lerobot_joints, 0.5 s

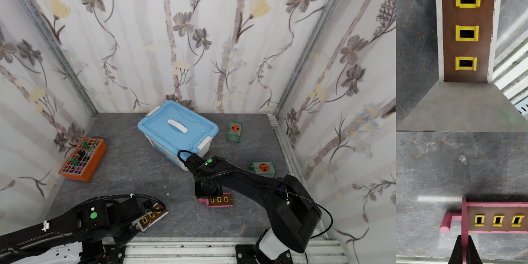R joints 45 95 63 -57 0 43, 203 -104 69, 2 1 -100, 3 -100 -1, 6. L joints -63 56 38 -66 -3 -12, 75 181 84, 9 -5 -99, -77 -64 -4, 14. Camera -57 -60 803, 63 -1 -77, 0 -100 1
{"right_j1.pos": 45.0, "right_j2.pos": 94.9, "right_j3.pos": 63.1, "right_j4.pos": -57.0, "right_j5.pos": 0.4, "right_j6.pos": 43.2, "right_grip.pos": 6, "left_j1.pos": -63.3, "left_j2.pos": 55.6, "left_j3.pos": 37.6, "left_j4.pos": -66.4, "left_j5.pos": -2.8, "left_j6.pos": -12.0, "left_grip.pos": 15}

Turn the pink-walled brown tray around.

{"right_j1.pos": 44.7, "right_j2.pos": 95.5, "right_j3.pos": 62.1, "right_j4.pos": -56.5, "right_j5.pos": 0.1, "right_j6.pos": 43.0, "right_grip.pos": 0, "left_j1.pos": -73.2, "left_j2.pos": 50.6, "left_j3.pos": 27.6, "left_j4.pos": -55.8, "left_j5.pos": -9.4, "left_j6.pos": -41.6, "left_grip.pos": 0}
